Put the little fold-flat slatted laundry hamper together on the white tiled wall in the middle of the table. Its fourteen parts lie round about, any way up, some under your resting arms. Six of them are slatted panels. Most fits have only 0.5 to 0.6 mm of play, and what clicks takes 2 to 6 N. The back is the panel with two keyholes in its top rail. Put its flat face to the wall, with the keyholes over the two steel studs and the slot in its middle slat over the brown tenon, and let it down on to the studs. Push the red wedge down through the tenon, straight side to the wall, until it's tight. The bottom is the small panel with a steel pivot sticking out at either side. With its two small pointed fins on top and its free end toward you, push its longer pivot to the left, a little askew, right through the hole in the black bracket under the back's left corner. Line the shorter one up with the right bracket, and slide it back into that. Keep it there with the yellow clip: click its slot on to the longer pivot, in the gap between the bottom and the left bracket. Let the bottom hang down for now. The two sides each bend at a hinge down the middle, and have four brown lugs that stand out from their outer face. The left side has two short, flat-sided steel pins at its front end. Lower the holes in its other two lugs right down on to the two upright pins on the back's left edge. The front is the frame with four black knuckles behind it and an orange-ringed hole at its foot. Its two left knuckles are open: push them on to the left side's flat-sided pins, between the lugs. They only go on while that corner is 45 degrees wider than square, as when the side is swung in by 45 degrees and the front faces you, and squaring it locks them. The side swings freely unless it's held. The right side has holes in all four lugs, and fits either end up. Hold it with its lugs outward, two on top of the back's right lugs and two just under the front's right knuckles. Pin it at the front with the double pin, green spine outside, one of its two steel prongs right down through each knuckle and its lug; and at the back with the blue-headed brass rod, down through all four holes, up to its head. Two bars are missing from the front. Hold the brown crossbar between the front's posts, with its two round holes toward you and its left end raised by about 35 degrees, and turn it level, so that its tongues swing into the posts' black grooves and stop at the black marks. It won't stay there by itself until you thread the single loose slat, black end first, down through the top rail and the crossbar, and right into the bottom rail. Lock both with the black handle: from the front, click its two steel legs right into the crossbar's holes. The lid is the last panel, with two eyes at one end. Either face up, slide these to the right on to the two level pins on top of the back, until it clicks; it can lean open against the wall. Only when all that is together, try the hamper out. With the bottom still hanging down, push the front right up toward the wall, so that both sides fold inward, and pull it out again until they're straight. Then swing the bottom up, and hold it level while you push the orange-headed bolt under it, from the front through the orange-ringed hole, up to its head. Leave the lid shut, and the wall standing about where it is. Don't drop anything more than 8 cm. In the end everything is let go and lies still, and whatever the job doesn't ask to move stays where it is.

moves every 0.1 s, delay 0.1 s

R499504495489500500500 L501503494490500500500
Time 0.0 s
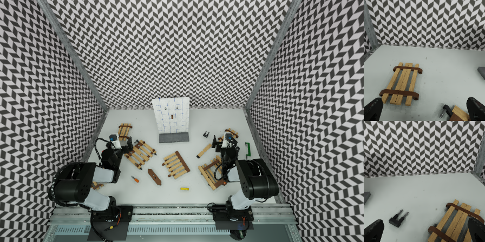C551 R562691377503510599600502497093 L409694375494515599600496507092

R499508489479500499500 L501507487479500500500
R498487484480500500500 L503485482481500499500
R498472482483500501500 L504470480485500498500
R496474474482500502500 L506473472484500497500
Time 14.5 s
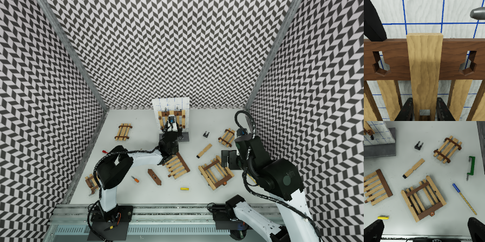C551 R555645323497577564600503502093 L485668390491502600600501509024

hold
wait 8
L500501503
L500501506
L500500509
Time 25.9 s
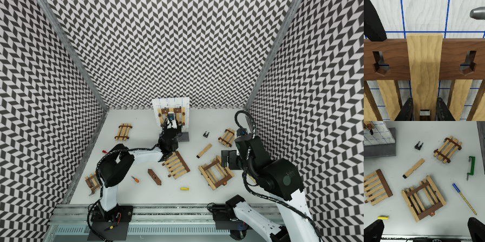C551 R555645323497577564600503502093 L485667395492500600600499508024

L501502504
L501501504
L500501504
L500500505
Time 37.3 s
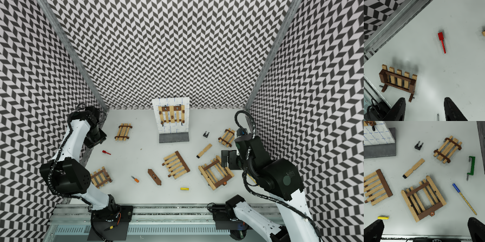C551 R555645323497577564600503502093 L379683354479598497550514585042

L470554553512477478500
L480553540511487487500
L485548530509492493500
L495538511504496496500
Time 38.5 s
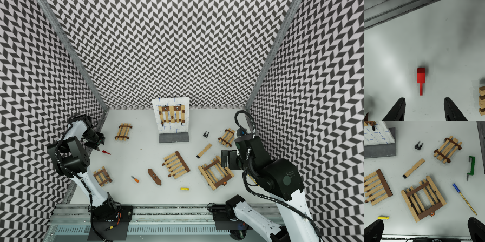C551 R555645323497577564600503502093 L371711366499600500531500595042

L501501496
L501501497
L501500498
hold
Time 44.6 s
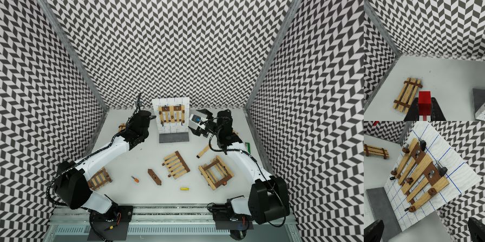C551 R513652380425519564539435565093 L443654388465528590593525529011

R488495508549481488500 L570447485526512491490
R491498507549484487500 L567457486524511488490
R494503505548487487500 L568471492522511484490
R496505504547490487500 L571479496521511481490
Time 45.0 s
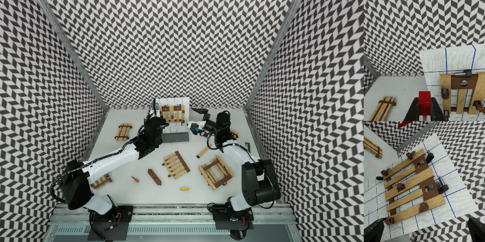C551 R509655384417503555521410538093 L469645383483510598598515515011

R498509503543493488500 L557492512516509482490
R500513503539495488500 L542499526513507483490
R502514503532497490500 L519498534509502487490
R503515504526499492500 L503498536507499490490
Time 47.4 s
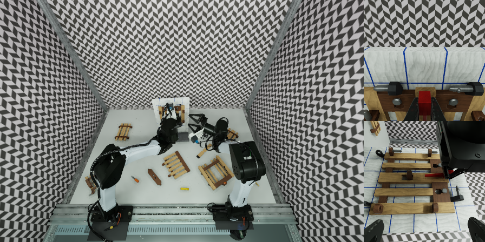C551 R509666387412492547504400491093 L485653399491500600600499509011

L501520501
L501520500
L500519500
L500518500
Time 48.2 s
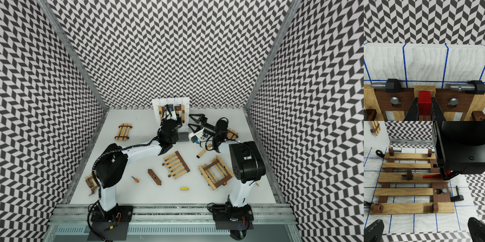C551 R509666387412492547504400491093 L485655399491499600600498509011

L501515500498500503490
L501508500
hold
L500498499
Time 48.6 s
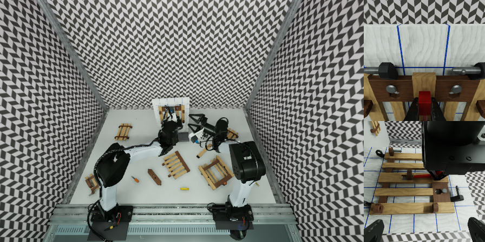C551 R509666387412492547504400491093 L485659399491500600600500509011

hold
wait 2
L500500499
L499501499
hold
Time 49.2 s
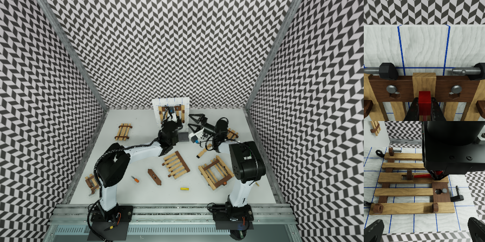C551 R509666387412492547504400491093 L485659399491500600600500509011

hold
hold
L500498500
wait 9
L500500500
L500501500
L500503500
L501504500
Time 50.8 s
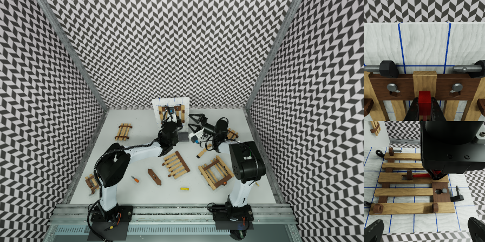C551 R509666387412492547504400491093 L485659399491500600600500509011

L501507500
L501509500
L501511501
L501512501
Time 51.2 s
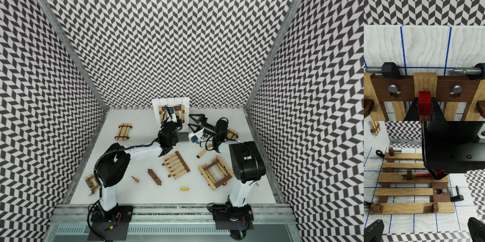C551 R509666387412492547504400491093 L485659399491499600600499509011

L501512501
L501513501
L501512501
L502512501
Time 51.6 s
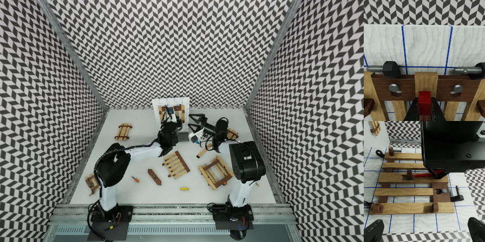C551 R509666387412492547504400491093 L485659399491499600600498509011

L502512502
L501510501
L501507501
L501507500
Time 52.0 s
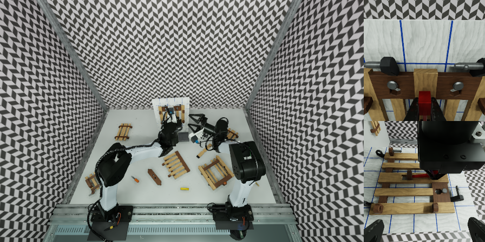C551 R509666387412492547504400491093 L485661399490499600600499510011

L501505500
hold
hold
L500498500
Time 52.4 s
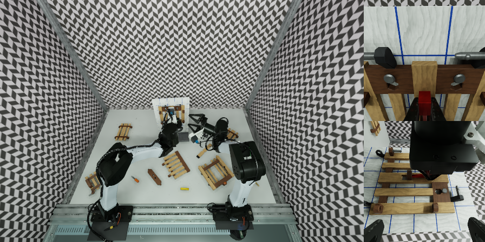C551 R509666387412492547504400491093 L485663399490500600600500510011

L500498500
L500497500
L500497500
L500497500
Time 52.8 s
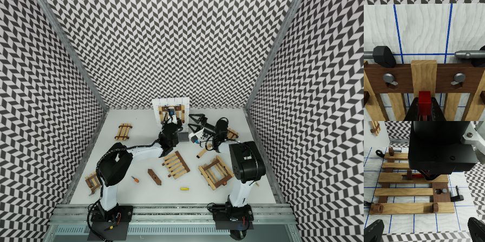C551 R509666387412492547504400491093 L485663399491501600600501509011

L500496500
L500496500
L500496500
L499499500
L499502501499500500490
L499505501
L499507501498501500490
L499509501
L499511501498501501490
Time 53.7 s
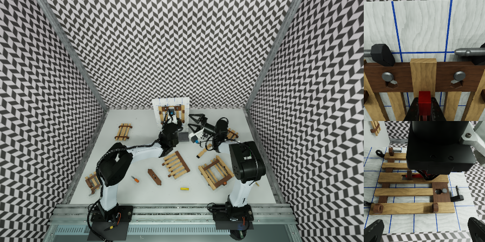C551 R509666387412492547504400491093 L485664399491501600600501509011

L499513501
L499515501497500502490
L499517501
L499519501
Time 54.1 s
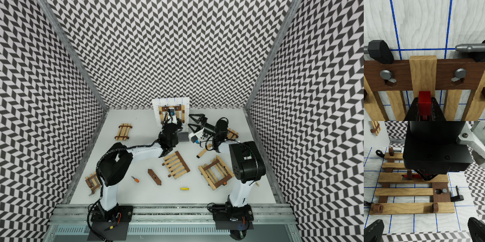C551 R509666387412492547504400491093 L485665399491502600600502508011

L499518501
L499518501
L499516501
L499515500
L499514500
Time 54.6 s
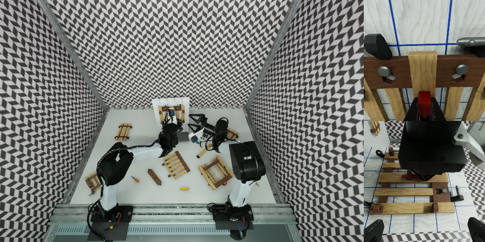C551 R509666387412492547504400491093 L485666399491502600600502508011

L499514500
L499513500
L499511500
L499510500
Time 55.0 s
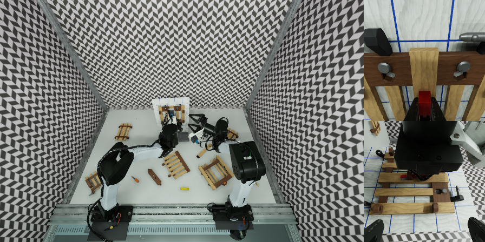C551 R509666387412492547504400491093 L485666400492502600600501508011

L500509500498500502490
L500509500498500502490
L499509500498500503490
L500509500498500503490
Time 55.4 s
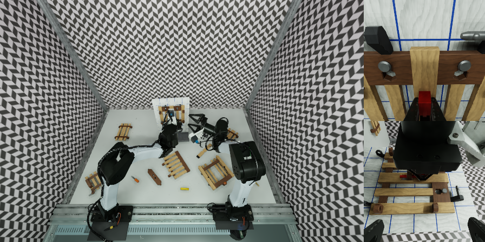C551 R509666387412492547504400491093 L485667400492502600600500508011

L500508500498500503490
L500508500497500503490
L500508500497500503490
L500508500498500502490
L500507500
L500507500
L500506500
L500506500
L500506500
L500506500
L500506500
L500506500
L500506500
L500506500
L500501500499500500490
L500496500501500499490
L500496500
L500496500
L500496500
L500496500
L500496500
L500496500
L500496500
L500496500
L500496500
L500496500
L500496500
L500497500
L500497500
L501497500500500499514
L502498499500501500510
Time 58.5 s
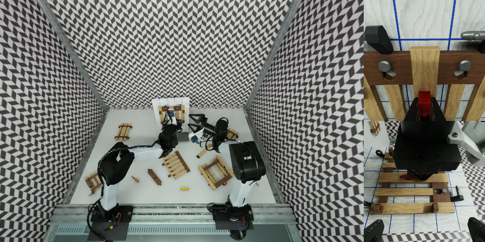C551 R509666387412492547504400491093 L485667400492502600600500508013

L502497499501501499508
L501486499504501496500
L501475494507500493500
L502470489508500492500
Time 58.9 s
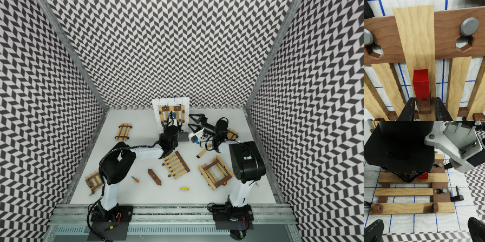C551 R509666387412492547504400491093 L485674399492509599599509508021

L502469484508500491500
L502465482509500490500
L501459482510500489500
L499452485512499487500
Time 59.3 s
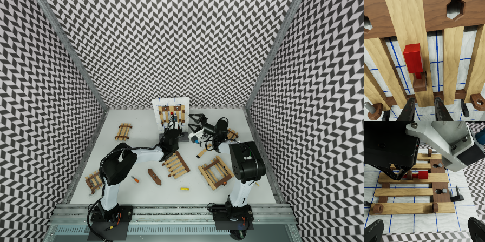C551 R509666387412492547504400491093 L486680395493512599599513505021

L497446489513499486500
L497444490513498485500
L497444489513499485500
L498446487513499485500
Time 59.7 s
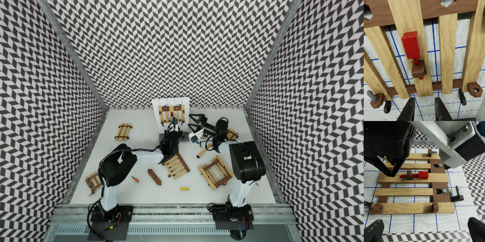C551 R509666387412492547504400491093 L486680393493512599599514506021

L498447487513499485500
L498447491513499485500
L498447494513499485500
L497446496513498485500
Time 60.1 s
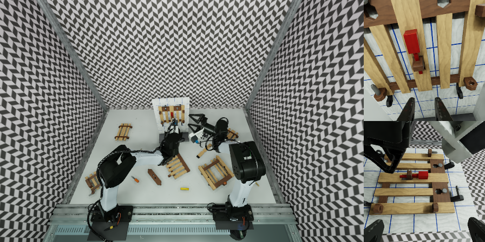C551 R509666387412492547504400491093 L486680391493512599599514505021

L497447496513499485500
L497447496513499485500
L498447496513499485500
L498451496512499486500
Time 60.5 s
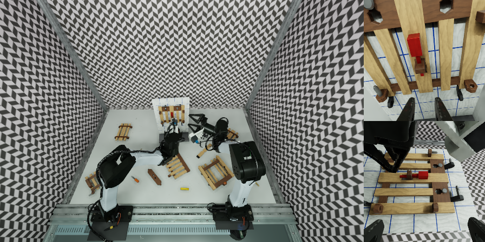C551 R509666387412492547504400491093 L486676390493509599599511506021

L499463498509499489500
L500478500506500493500
L501489501503500496500
L502494502
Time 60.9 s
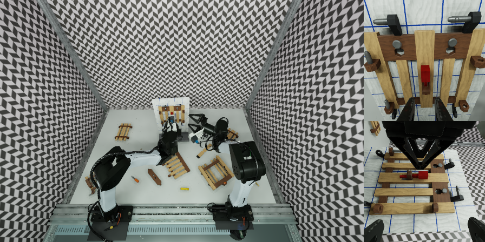C551 R509666387412492547504400491093 L485668389492503600600502508021

L502496502
L502498501
hold
L501503500
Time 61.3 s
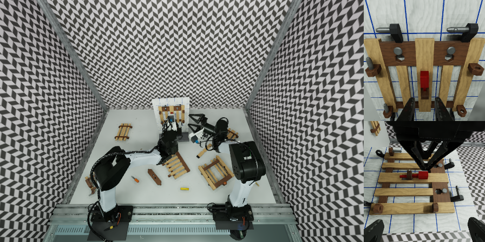C551 R509666387412492547504400491093 L485666390492502600600500508021

L501503500
L501503500
L501503500
L500503500
L500503500
L501503500
L500503500
L499515488488512509500
L497528476477523517500
L478529464467528514500
L463524458461527508500
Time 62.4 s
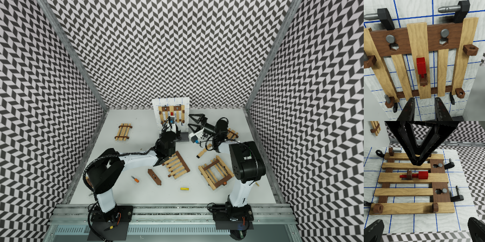C551 R509666387412492547504400491093 L484669384507517598599511491021

L445526458457519500500
L437534454453513497500
L432545447449505495500
L430547441447500493500
